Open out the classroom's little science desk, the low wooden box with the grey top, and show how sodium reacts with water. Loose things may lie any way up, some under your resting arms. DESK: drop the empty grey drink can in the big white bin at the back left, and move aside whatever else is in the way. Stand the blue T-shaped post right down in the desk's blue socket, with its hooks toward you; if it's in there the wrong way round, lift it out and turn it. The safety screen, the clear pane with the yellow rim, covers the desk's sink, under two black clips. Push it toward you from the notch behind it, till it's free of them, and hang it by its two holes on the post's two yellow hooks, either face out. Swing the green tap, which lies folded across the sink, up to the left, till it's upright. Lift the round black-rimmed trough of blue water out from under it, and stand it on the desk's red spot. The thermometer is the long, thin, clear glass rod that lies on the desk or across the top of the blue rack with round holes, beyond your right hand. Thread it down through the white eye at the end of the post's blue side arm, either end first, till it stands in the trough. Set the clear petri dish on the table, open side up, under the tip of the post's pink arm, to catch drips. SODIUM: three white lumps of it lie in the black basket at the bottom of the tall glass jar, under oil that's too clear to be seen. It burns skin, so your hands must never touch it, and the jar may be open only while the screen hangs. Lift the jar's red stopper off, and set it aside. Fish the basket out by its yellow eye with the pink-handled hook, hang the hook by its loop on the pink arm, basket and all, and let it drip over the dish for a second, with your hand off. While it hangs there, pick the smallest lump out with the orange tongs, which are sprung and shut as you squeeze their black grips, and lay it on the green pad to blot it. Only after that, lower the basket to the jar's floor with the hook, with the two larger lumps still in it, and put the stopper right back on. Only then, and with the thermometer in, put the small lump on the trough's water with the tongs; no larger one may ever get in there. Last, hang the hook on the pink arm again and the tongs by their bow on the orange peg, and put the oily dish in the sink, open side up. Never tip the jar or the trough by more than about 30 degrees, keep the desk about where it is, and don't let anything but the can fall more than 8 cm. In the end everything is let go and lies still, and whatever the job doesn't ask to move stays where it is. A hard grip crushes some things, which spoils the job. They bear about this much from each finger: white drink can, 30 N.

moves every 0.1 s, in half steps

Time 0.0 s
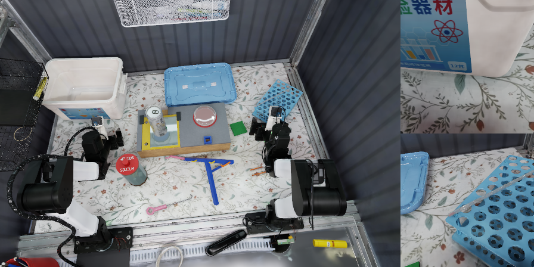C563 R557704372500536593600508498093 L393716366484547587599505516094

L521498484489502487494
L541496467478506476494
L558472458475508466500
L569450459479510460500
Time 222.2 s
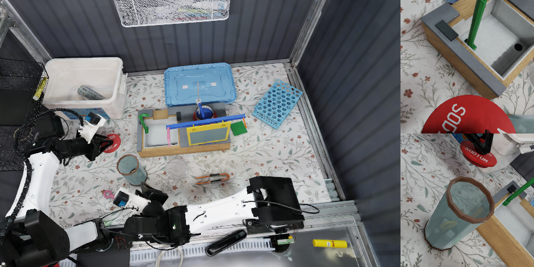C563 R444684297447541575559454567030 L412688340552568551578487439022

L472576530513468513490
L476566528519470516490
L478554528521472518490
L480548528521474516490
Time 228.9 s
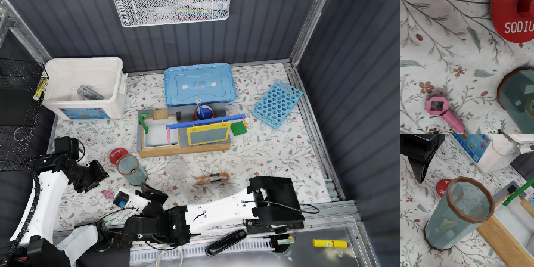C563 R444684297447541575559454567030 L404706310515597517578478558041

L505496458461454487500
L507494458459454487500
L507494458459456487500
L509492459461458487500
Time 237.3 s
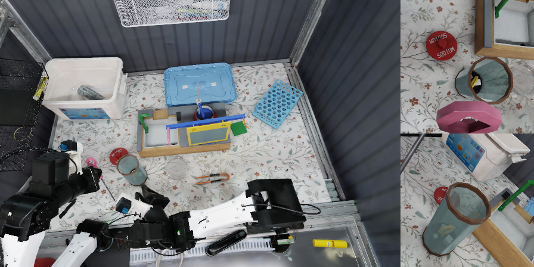C563 R445683295445532577561452563030 L415668306513578562597476510014

L512384555568532522490
L518390556570532522490
L522392556570530522490
L528404556570530522490
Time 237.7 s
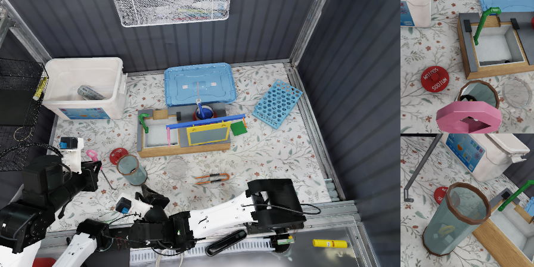C563 R445683295445532577561452563030 L418660310519564575598484489014

L532414557570528522490
L534422555568528522490
L534418553571526520490
L523418544559516511490
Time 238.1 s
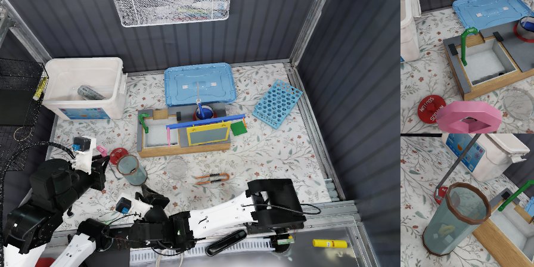C563 R445683295445532577561452563030 L424659314527552581595498470014

L519420538555514508490
L519420536552514506490
L516436529546510504490
L512442523538508501490
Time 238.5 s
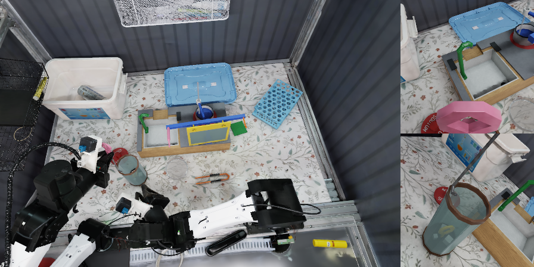C563 R445683295445532577561452563030 L426659317529545584593505465014

L507444517532504499490
L505444516530502496490
L505450514528502496490
L505454514528502496490
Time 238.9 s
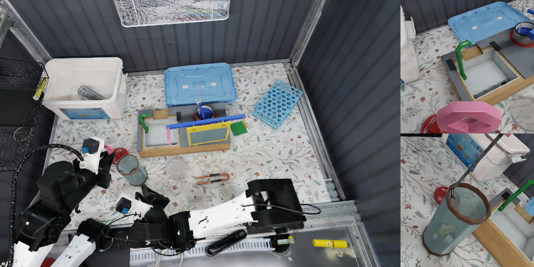C563 R445683295445532577561452563030 L426661317530545585593507464014

L505448514528502496490
L505442514528502496490
L503440514526502496490
L503440514526502496490
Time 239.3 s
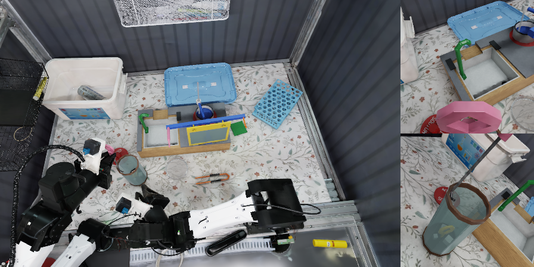C563 R445683295445532577561452563030 L427662317530544585593507463014

L503440512526502496490
L505438512527502494490
L505442512525500494490
L503448512521500494490
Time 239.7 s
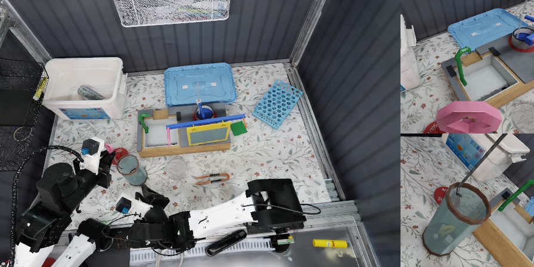C563 R445683295445532577561452563030 L427659318531540586592509463014

L501458510516500495490
L500466506512498497490
L502476502508500497490
L500484500
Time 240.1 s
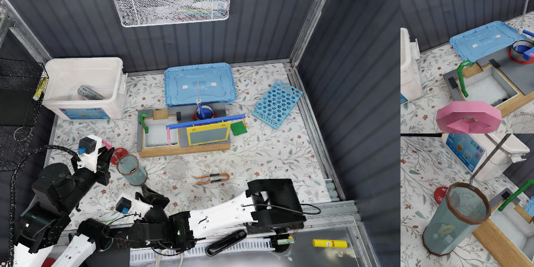C563 R445684295445532577561452563030 L427655319532534589592509463014

L498496500
hold
hold
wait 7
L502516504502498500490
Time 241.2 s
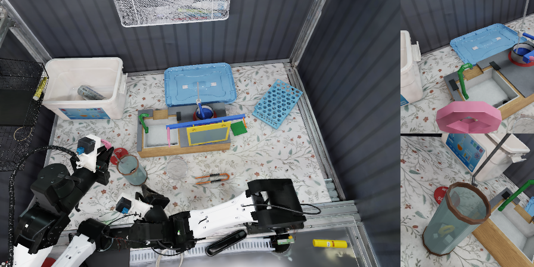C563 R445684295445532577561452563030 L427654319532533589593509463014

L503528510504498498490
L503554510
L503574510
L502578506502500502490
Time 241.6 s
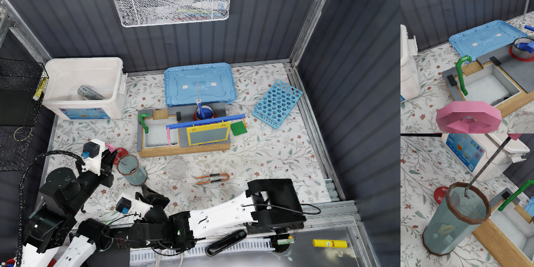C563 R445684295445532577561452563030 L427662319532533589593509463014

L500574506
L502564506
L501558508
L501552508502498502490
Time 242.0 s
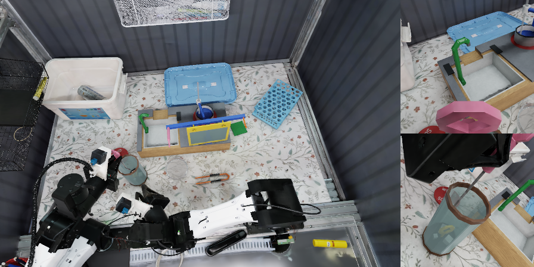C563 R445684295445532577561452563030 L428673319532533589593509463014

L502548506
L500536506
L498532504
L500530504
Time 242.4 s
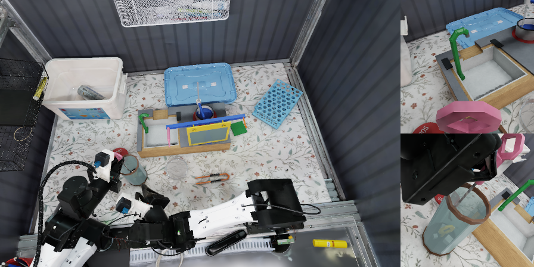C563 R445684295445532577561452563030 L428678319532532589593509463014

L502532504
L500532504
L498528504
L498528504500500504490
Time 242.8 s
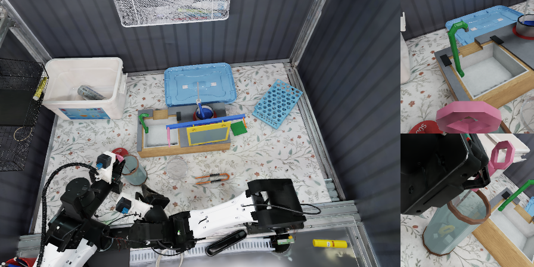C563 R445684295445532577561452563030 L428681319532532589593509463014

L500530502
L500530502
L500524502
L500518502
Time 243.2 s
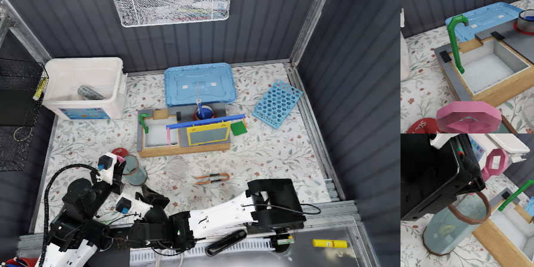C563 R445684295445532577561452563030 L427683319531533589593510464014

L500514502
L500514502
L500516502
L500516504
L500514502
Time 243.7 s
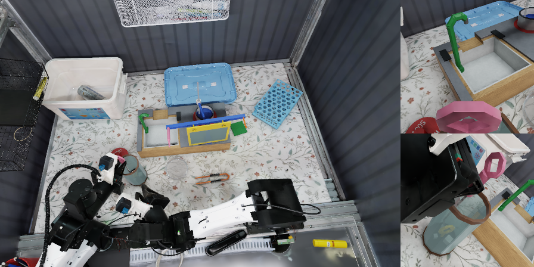C563 R445684295445532577561452563030 L427685320531533589592511463014

L500506502
hold
hold
hold
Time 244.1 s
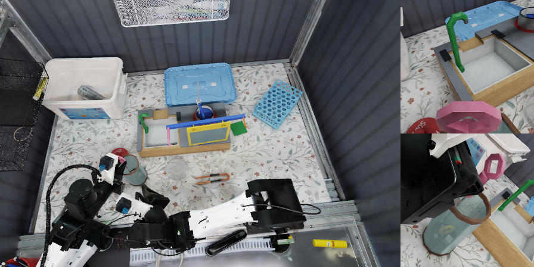C563 R445684295445532577561452563030 L428685320531533589592511463014

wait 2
L502502500498500498490
L502502498496500494490
L504500498495500492490
L504500498495500492490
L502500498495500490490
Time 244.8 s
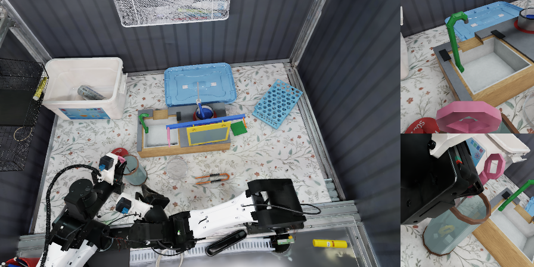C563 R445684295445532577561452563030 L428685320532533589593510464014

L502500498495500490490
L504500498493500489490
L506498496493502489490
L506496496493502489490
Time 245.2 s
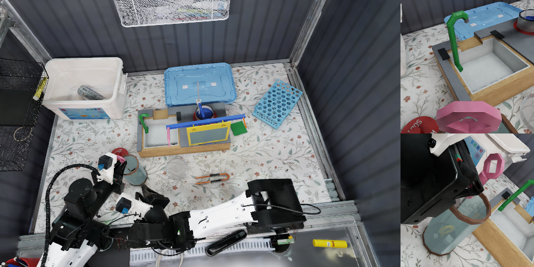C563 R445684295445532577561452563030 L428685320532533589593506464014

L506494496495502488490
L504492496495500490490
L504490498495500490490
L502490498497500492490
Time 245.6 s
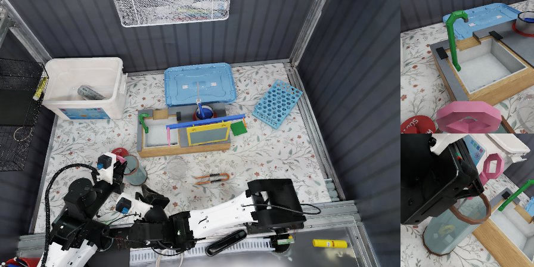C563 R445684295445532577561452563030 L428685320533533588593503464014

L502490498496500494490
L502482496496502496490
L502474496496502496490
L500466496496502496490
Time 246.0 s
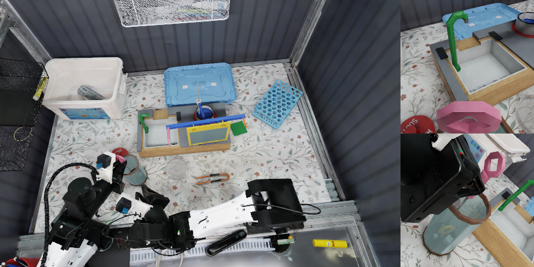C563 R445684295445532577561452563030 L428684320533533588593502464014

L500462496496502496490
L500456494494502498490
L502446494494502498490
L502434494
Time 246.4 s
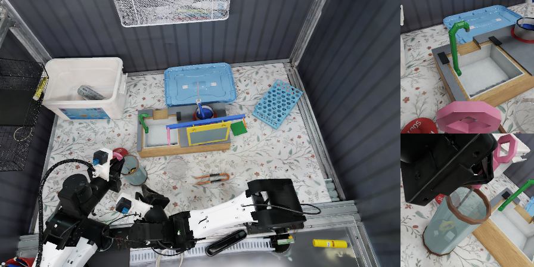C563 R445684295445532577561452563030 L427678320533535588593502464014

L502432494
L503434492
L503436492
L503436492
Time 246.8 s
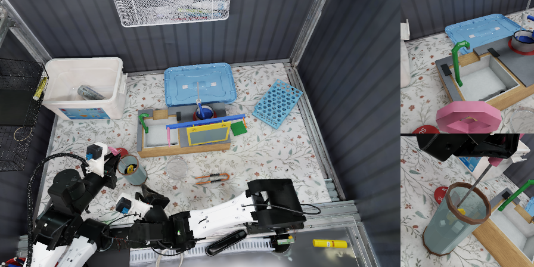C563 R445684295445532577561452563030 L427668320533534588593502464014

L503438492
L503438492
L501438492
L500438494
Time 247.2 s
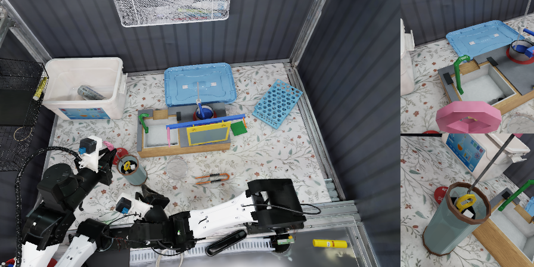C563 R445684295445532577561452563030 L427659320533534588593502464014

L501438492
L501438492
L501438492
L502434494498500496490
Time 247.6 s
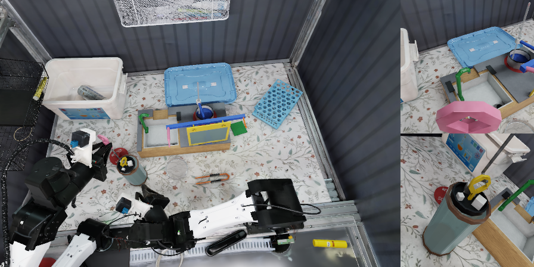C563 R445684295445532577561452563030 L427649320533534588593502464014

L502432494500500496490
L502452494
L501472492
L499490492
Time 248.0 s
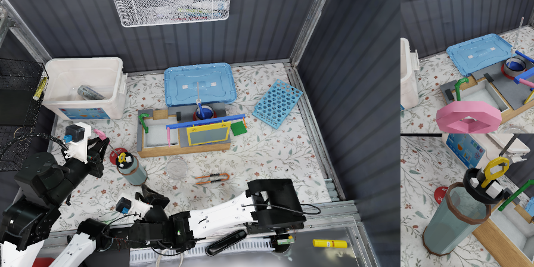C563 R445684295445532577561452563030 L428643320534533588593502463014

L498494494
L498490494
L498490494
L498490496
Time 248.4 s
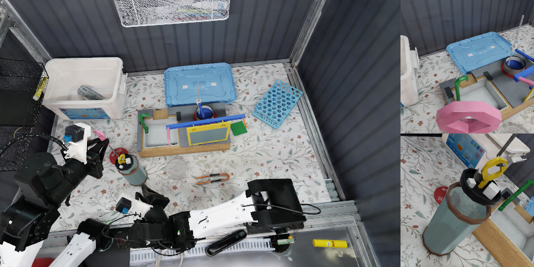C563 R445684295445532577561452563030 L428642320534534588593501464014

L500492498
hold
hold
hold
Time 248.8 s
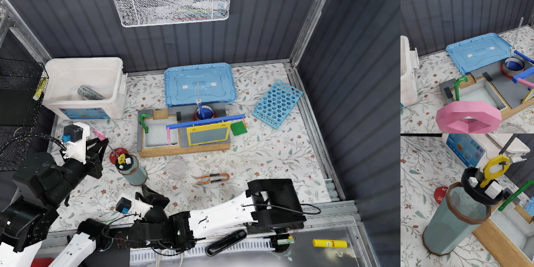C563 R445684295445532577561452563030 L428642319534534588593500464014

hold
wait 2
R518506503494486500520 L502492504502488500490
R536514507490472501520 L503486508502478498490
R559518517488464501511 L513482507502478498490
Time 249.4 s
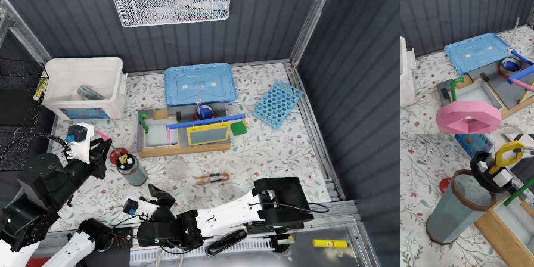C563 R451688295441537572554452569049 L431641319534534588593500464014

R560508523488462505500 L509484511502474496490
R553502520487464507500 L509486509504476496490
R551506518487466507500 L509492507504478496490
R551508520490468505500 L509492507504480496490
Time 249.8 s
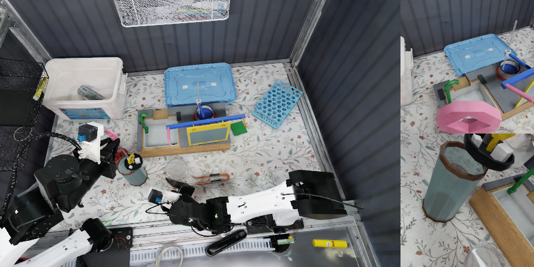C563 R464691300432542560544458579050 L437640319530534589595500468014

R554512524490472503500 L511490507506480495490
R537506515494476504500 L505488506506482495490
R537508511494474504500 L514494505507480493490
R545514514492470503500 L520500506507476493490
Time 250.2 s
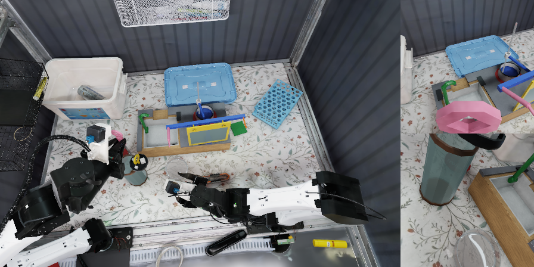C563 R473693305427545551537463585050 L441641319526533590596500472014

R543514512492472503500 L520500504507478493490
R544518502490462501500 L524520504505472492490
R543528483488448499500 L526534502507466491490
R546540472486442497500 L530554500505462492490
